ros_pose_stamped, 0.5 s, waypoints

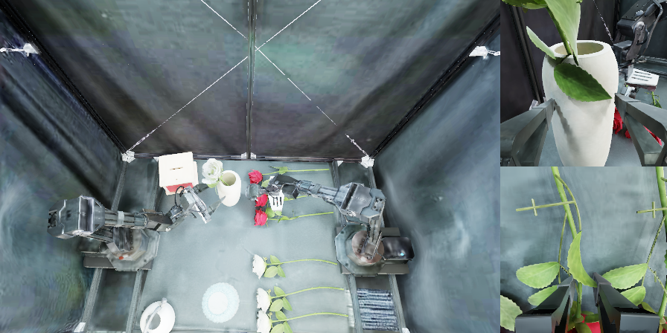R 205 -131 32, -1 -8 -100, -100 0 1, 15. L 177 115 211, 59 -81 -2, -81 -59 -1, 61. Camera -175 4 1149, 44 -1 -90, 2 -100 2
right_pose: {position: {x: 0.2050, y: -0.1314, z: 0.0324}, orientation: {x: 0.708, y: -0.706, z: 0.023, w: 0.030}}
right_gripper: {position: 0.0149}
left_pose: {position: {x: 0.1770, y: 0.1145, z: 0.2110}, orientation: {x: 0.633, y: -0.327, z: 0.627, w: 0.314}}
left_gripper: {position: 0.0610}

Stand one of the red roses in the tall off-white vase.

right_pose: {position: {x: 0.2054, y: -0.1306, z: 0.0461}, orientation: {x: 0.707, y: -0.706, z: 0.023, w: 0.027}}
right_gripper: {position: 0.0000}
left_pose: {position: {x: 0.1766, y: 0.1148, z: 0.2108}, orientation: {x: 0.632, y: -0.327, z: 0.628, w: 0.314}}
